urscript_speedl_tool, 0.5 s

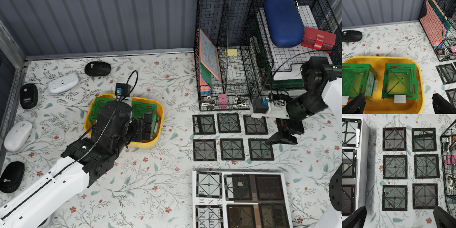R 260 728 365, -50 87 0, 0 1 100, 88. L -116 689 385, 15 59 80, 99 -5 -16, 89. Camera 864, -1 87 49, 100 1 0

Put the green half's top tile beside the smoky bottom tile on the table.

speedl(in_tool([0.000, 0.000, 0.000, 0.00, 0.00, 0.00]), a=5) # right
rq_move(1) # right
speedl(in_tool([0.001, 0.000, -0.002, 0.01, 0.00, 0.00]), a=5) # left
rq_move(0) # left
